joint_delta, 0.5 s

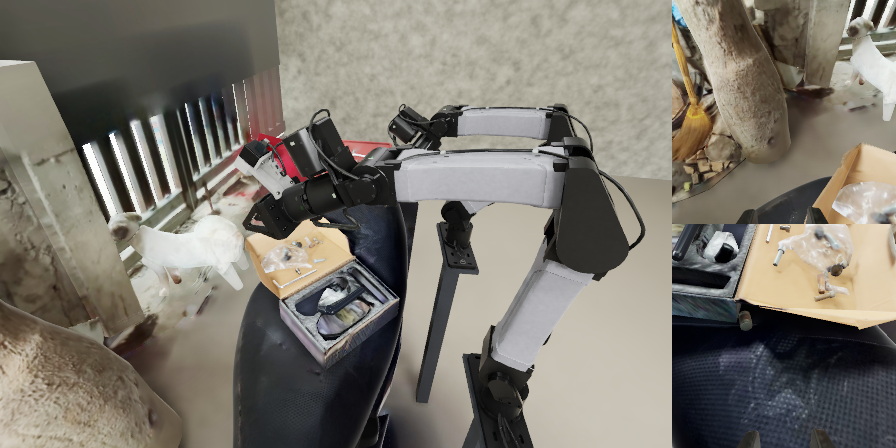R joints -23 45 39 -54 -42 -69, 211 -190 165, 58 49 -65, 76 -60 24, 28. L joints -18 83 74 -20 0 0, 434 96 276, 83 -25 -50, -30 -95 -2, 27. Camera 235 607 625, 9 -82 -56, -99 -11 0

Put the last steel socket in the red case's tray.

R698521429699615656501 L500500500500500500501
